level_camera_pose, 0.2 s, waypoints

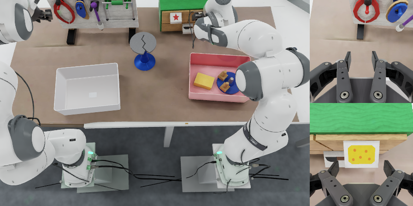R 262 969 893, -2 88 48, 100 0 4, 88. L -497 767 717, -4 87 49, 100 0 8, 44. Camera 1110, -1 92 38, 100 1 0
R566742473498588548600500504088 L376692429496587549600500508044

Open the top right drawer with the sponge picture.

R566743474499588547600500504088
